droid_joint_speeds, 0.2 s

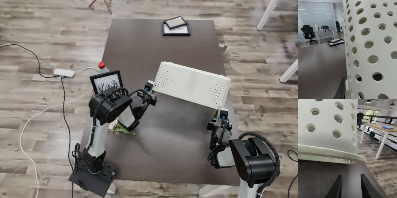R joints 28 121 36 81 23 -4, 442 -147 109, 100 9 -5, 9 -99 10, 29. L joints -17 118 33 88 -12 6, 454 208 136, 99 -9 4, -9 -99 -9, 8. Camera -108 -9 929, 50 22 -84, 39 -92 -1

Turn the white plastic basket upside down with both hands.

[0.53, -0.31, -0.16, -0.49, 0.74, 0.39, 0.63, 0.00, 0.00, 0.00, 0.01, 0.00, -0.01, 1.00]
